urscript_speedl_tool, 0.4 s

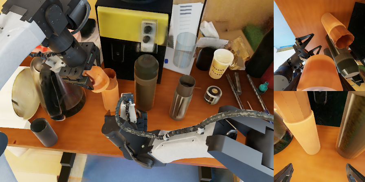R -37 644 380, -19 42 89, 98 12 15, 93. L -113 464 385, 33 94 9, 24 -18 95, 60. Camera 735, 1 81 59, 100 -1 0

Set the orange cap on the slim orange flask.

speedl(in_tool([-0.079, -0.042, 0.078, 0.00, 0.47, -0.24]), a=5) # right
rq_move(0) # right
speedl(in_tool([0.000, 0.001, 0.001, 0.00, 0.00, 0.02]), a=5) # left
rq_move(201) # left
